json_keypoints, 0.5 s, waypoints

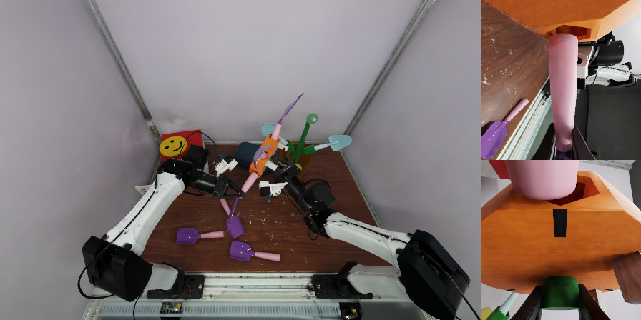R 351 -59 313, 81 54 22, -23 -5 97, 32. L 231 69 288, -17 -92 -35, -34 -28 90, 17. Camera -49 63 800, 64 1 -77, 0 -100 -1
{"right": {"points": [253.5, -123.2, 286.8, 357.0, -57.3, 288.0, 345.2, -60.0, 338.5]}, "left": {"points": [250.8, 179.5, 329.8, 224.5, 63.5, 305.3, 237.0, 73.8, 271.5]}}

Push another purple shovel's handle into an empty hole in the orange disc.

{"right": {"points": [253.8, -123.0, 287.2, 352.5, -56.1, 303.7, 348.0, -57.2, 323.2]}, "left": {"points": [253.5, 177.1, 335.2, 231.3, 63.3, 302.5, 238.5, 68.8, 284.7]}}
